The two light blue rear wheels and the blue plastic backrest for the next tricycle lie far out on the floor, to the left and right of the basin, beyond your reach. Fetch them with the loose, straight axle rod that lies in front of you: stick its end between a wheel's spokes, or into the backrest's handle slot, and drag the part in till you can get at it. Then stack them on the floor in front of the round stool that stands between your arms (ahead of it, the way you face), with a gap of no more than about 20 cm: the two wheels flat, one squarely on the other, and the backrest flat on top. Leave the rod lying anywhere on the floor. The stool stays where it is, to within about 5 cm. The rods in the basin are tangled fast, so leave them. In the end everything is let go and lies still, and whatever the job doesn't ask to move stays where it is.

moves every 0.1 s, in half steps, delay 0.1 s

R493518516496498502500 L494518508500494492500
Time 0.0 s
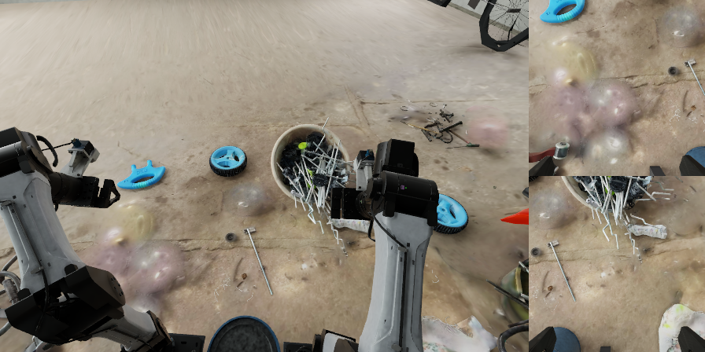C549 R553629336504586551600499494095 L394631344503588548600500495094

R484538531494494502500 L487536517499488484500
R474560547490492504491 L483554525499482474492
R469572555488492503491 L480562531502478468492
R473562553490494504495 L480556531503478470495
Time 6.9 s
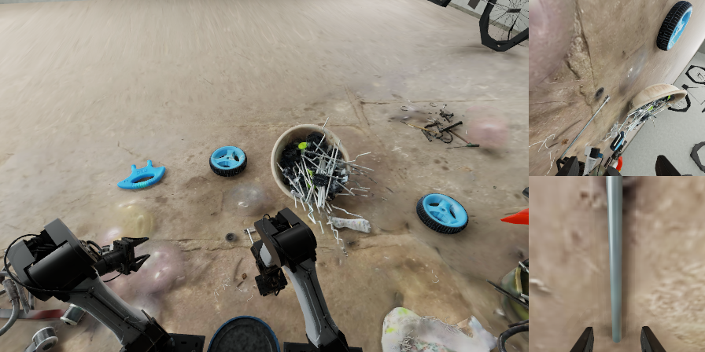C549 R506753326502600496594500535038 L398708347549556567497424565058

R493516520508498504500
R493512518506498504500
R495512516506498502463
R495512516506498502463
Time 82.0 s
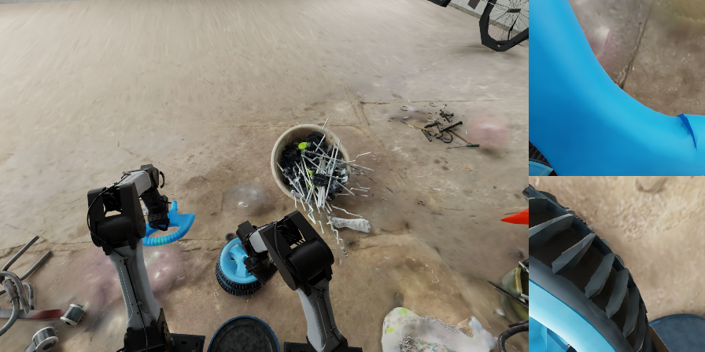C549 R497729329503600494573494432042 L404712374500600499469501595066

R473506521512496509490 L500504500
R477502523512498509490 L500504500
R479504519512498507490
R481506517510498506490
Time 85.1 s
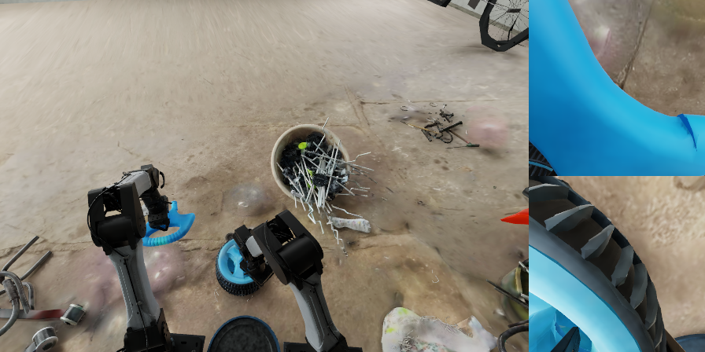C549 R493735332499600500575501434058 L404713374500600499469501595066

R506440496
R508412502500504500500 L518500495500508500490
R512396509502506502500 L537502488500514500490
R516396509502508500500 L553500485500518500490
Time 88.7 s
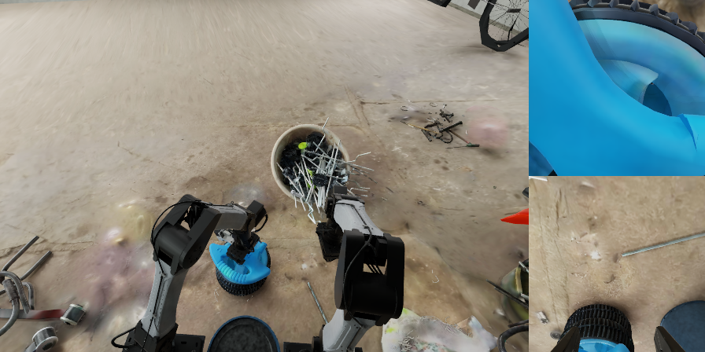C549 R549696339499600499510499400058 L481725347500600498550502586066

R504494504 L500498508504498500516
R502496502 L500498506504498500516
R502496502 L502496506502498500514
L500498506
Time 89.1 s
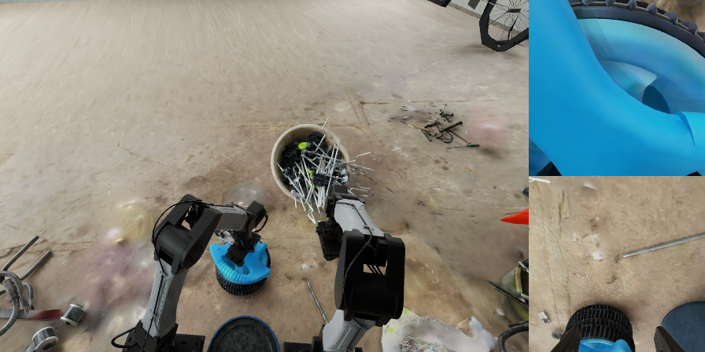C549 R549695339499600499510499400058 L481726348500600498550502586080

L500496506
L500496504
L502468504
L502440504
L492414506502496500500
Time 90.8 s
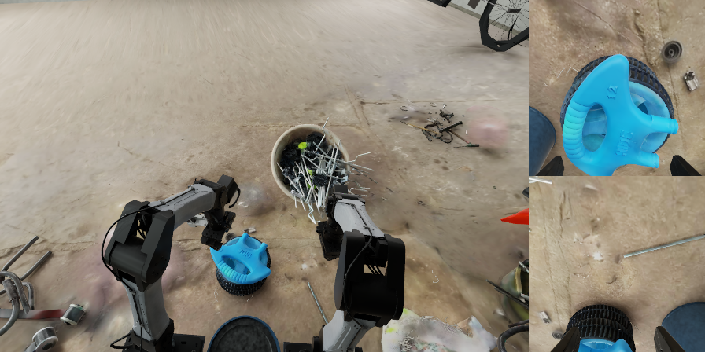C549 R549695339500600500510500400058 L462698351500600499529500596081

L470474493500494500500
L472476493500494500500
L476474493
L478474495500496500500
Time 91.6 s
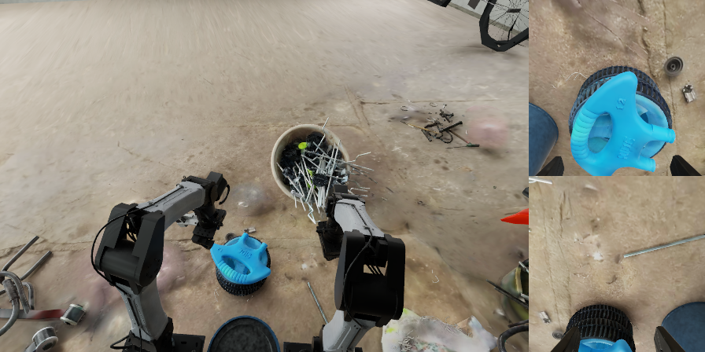C549 R549695339500600500510500400058 L456695350500600498523502597081

L492480500
L492480502
L492480502
L494480502
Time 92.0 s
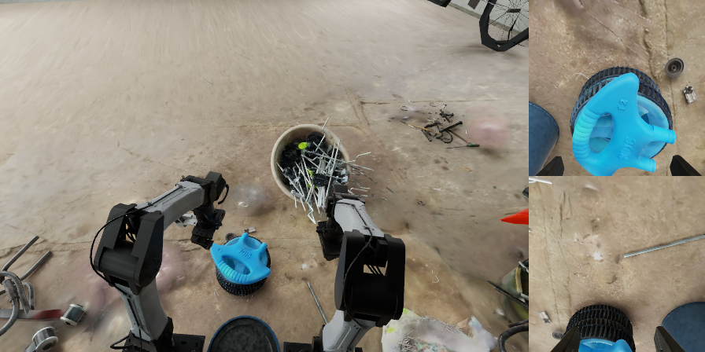C549 R549695339500600500510500400058 L455695350500600498522502597081

L494482502
L498488502
L498494502
hold
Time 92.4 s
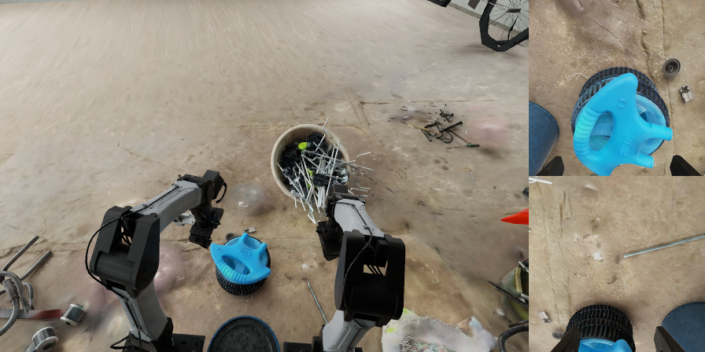C549 R549695339500600500510500400058 L454693350500600499522501598081

hold
hold
hold
hold
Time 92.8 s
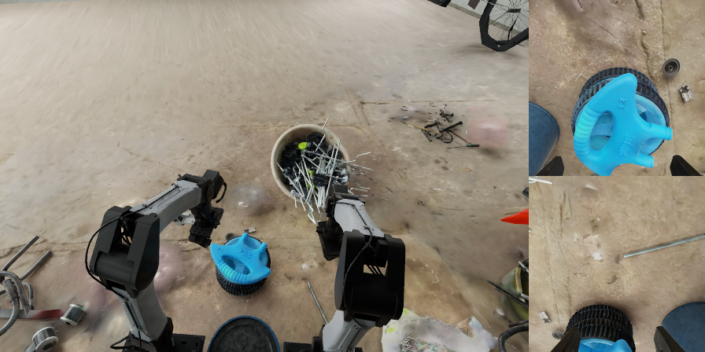C549 R549695339500600500510500400058 L454693350500600499523501597081

hold
hold
hold
hold
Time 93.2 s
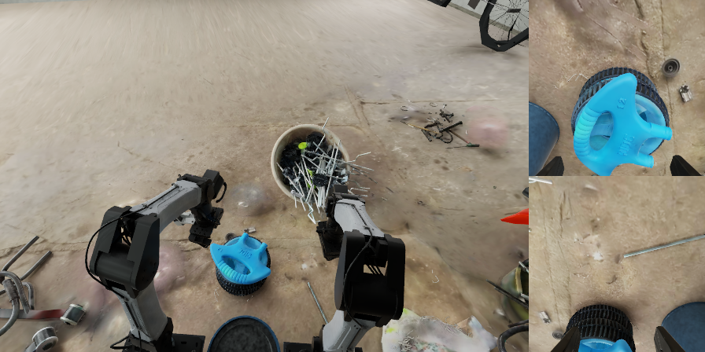C549 R549695339500600500510500400058 L454692350500600499523501597081

hold
hold
hold
hold
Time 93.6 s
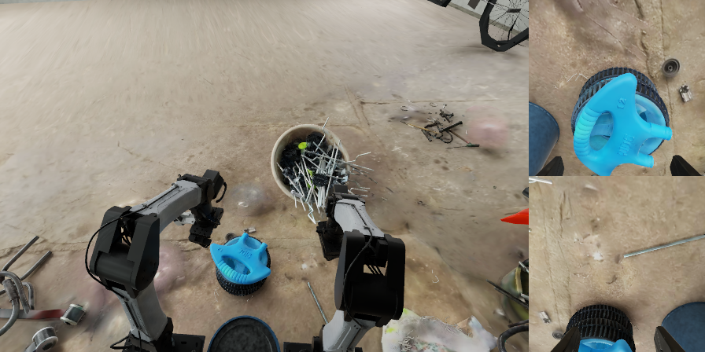C549 R549695339500600500510500400058 L454692350500600499523501597081

hold
hold
hold
hold
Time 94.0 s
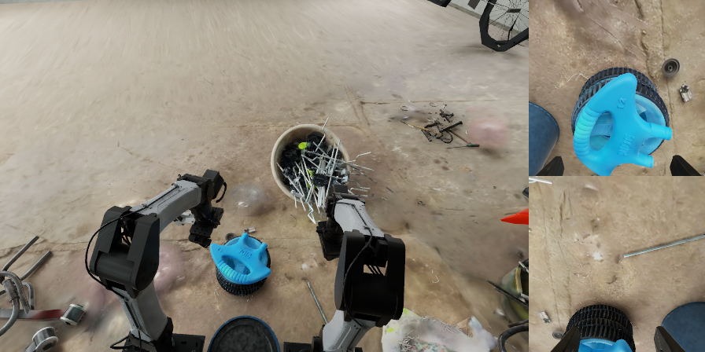C549 R549695339500600500510500400058 L454692350500600499523501597081

done
